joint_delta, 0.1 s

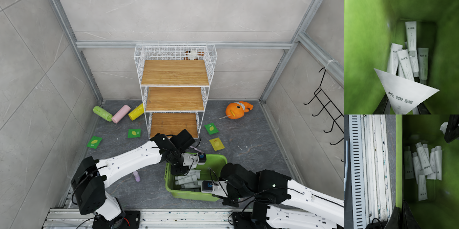R joints 66 48 46 -58 -6 -19, 70 -105 160, 11 50 -86, 99 -8 8, 3. L joints -54 89 73 -55 10 33, 180 7 151, 5 -37 -93, -100 -3 -4, 27. Camera -129 59 883, 65 1 -76, 1 -100 0

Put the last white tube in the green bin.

R500500500500500500497 L499516501495520508528
